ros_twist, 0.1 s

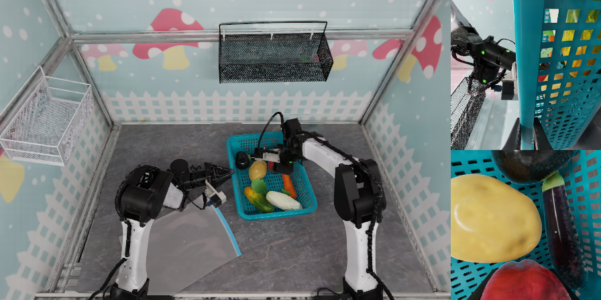R 478 -138 46, 29 29 -91, 96 -13 26, 54. L 405 33 103, 23 -97 0, -1 0 -100, 12. Camera -121 48 887, 63 0 -78, 0 -100 0

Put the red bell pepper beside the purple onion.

right_twist: {linear: {x: -0.006, y: -0.008, z: 0.214}, angular: {x: 0.00, y: 0.04, z: -0.20}}
right_gripper: {position: 0.048}
left_twist: {linear: {x: 0.000, y: 0.000, z: 0.000}, angular: {x: 0.00, y: 0.00, z: 0.00}}
left_gripper: {position: 0.002}
